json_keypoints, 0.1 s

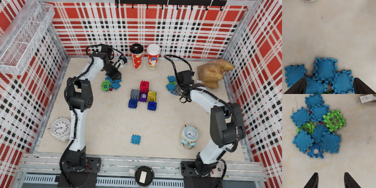R 411 -234 94, 56 -11 -82, -32 -94 -9, 37. L 535 171 77, 30 -31 -90, -82 -57 -8, 65. Camera -169 -8 942, 54 2 -84, 4 -100 0
{"right": {"points": [344.1, -220.5, 193.1, 420.3, -206.7, 97.1, 402.0, -260.4, 91.8]}, "left": {"points": [498.9, 208.0, 185.7, 500.0, 147.2, 73.9, 569.4, 195.2, 80.5]}}

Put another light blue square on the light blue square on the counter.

{"right": {"points": [340.6, -218.7, 200.2, 417.3, -203.8, 104.8, 400.5, -257.8, 99.7]}, "left": {"points": [509.6, 214.9, 175.4, 508.3, 155.0, 63.1, 577.4, 203.5, 68.3]}}
